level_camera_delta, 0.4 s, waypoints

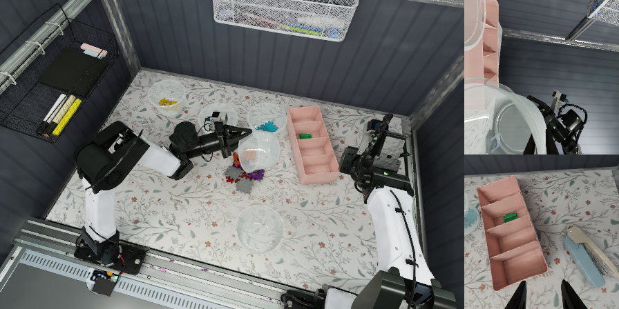R 334 672 410, 13 70 70, 97 7 -25, 35. L 42 678 497, 96 -9 25, -13 -98 12, 8. Camera 864, 0 85 53, 100 0 0

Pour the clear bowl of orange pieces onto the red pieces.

R500500500500500500501 L499489495505503497497
